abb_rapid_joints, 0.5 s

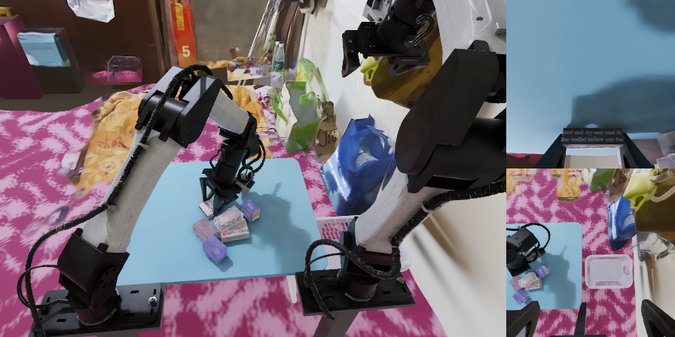R joints -14 76 99 -83 -6 -12, 277 -279 410, 50 -2 -87, -1 -100 1, 94. L joints -36 145 99 -68 -9 21, 302 42 16, -22 36 -91, -86 -51 0, 49. Camera -255 11 649, 74 -10 -67, -10 -99 4
T_ROB_R: MoveAbsJ [-13.9,76.4,98.5,-82.8,-6.2,-11.8], vmax, fine, tool0;
T_ROB_R: g_MoveTo 94.0;
T_ROB_L: MoveAbsJ [-36.2,144.5,99.1,-67.8,-9.3,21.2], vmax, fine, tool0;
T_ROB_L: g_MoveTo 49.2;

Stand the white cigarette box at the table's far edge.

T_ROB_L: MoveAbsJ [-36.1,137.0,103.6,-79.1,-9.5,21.0], vmax, fine, tool0;
T_ROB_L: g_MoveTo 46.6;
